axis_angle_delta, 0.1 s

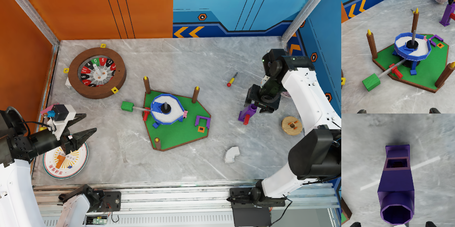R 318 -306 133, -8 6 -100, -42 -91 -2, 55. L 225 259 271, 54 -71 -45, -79 -61 2, 54. Camera 33 21 837, 36 -1 -93, -3 -100 0

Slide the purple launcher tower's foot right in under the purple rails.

right position: 1.1 -0.6 -0.4; rotation: -0.50 -0.74 0.45 6.4; gripper: 5.6
left position: 0.0 0.0 0.0
